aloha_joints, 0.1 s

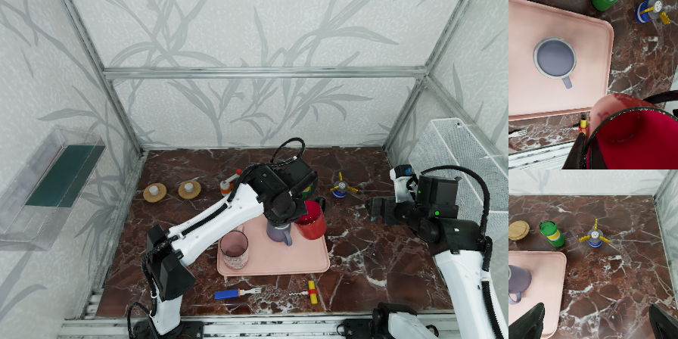R joints -6 54 64 -52 -7 -5, 274 -313 266, 72 5 -69, 4 -100 -3, 95. L joints -53 108 114 -72 -1 -64, 255 -53 232, 22 -33 -92, 11 -93 36, 6. Camera -116 57 889, 64 -1 -77, -1 -100 0
[-0.933, 1.886, 1.995, -1.254, -0.013, -1.117, 0.06, -0.099, 0.946, 1.112, -0.914, -0.118, -0.090, 0.99]

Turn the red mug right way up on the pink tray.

[-1.079, 2.033, 1.968, -1.193, -0.300, -0.971, 0.00, -0.233, 1.043, 1.183, -1.089, -0.131, -0.208, 1.00]
